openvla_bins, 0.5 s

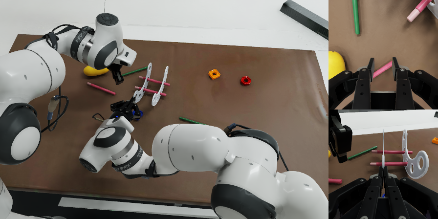R -129 -39 976, 31 -63 71, 95 29 -16, 4. L -213 -134 1051, -10 44 89, 43 83 -36, 34. Camera 929, 1 -48 -87

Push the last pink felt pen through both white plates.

128 128 128 128 128 128 0 118 134 127 122 147 197 97
